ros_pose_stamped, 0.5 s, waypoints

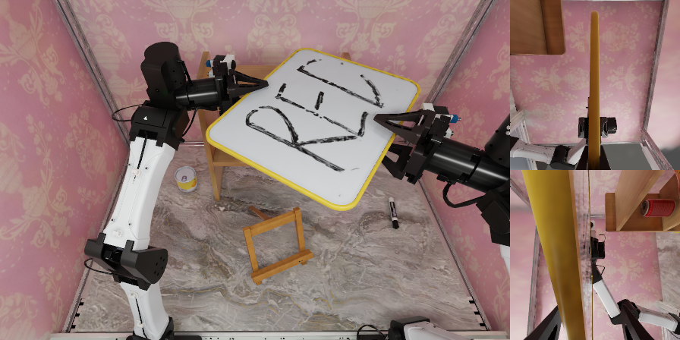R 245 -145 543, 57 82 -4, -2 -4 -100, 56. L 374 47 546, 15 -99 4, 0 4 100, 9. Camera -113 62 882, 63 0 -77, 0 -100 0
right_pose: {position: {x: 0.2449, y: -0.1448, z: 0.5430}, orientation: {x: -0.690, y: 0.213, z: -0.211, w: 0.659}}
right_gripper: {position: 0.0560}
left_pose: {position: {x: 0.3744, y: 0.0469, z: 0.5462}, orientation: {x: 0.692, y: 0.053, z: 0.054, w: 0.718}}
left_gripper: {position: 0.0089}

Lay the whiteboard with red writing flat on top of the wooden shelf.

right_pose: {position: {x: 0.2446, y: -0.1457, z: 0.5454}, orientation: {x: -0.688, y: 0.212, z: -0.218, w: 0.659}}
right_gripper: {position: 0.0000}
left_pose: {position: {x: 0.3741, y: 0.0469, z: 0.5462}, orientation: {x: 0.692, y: 0.052, z: 0.053, w: 0.718}}
left_gripper: {position: 0.0000}
